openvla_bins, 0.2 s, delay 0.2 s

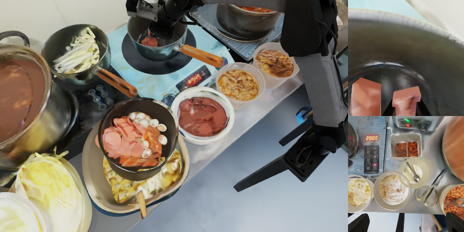R 614 -517 575, -31 10 94, 76 -58 31, 92. L -64 -276 684, -46 6 89, 20 -96 17, 21. Camera 591, 0 -45 -89

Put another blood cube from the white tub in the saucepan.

128 128 128 128 128 128 255 128 128 128 128 128 128 55
